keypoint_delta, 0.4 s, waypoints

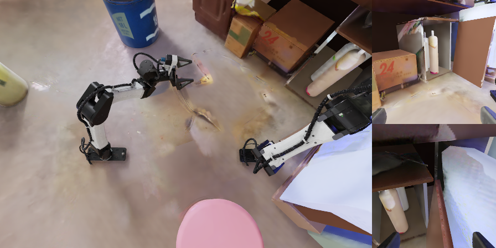R 587 447 260, 89 23 39, 40 -2 -92, 71. L 21 679 496, 99 -16 6, 6 2 -100, 93. Camera 974, 0 94 34, 100 0 0

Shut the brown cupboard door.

R482512483496529492491532490 L500500500501499496499500505
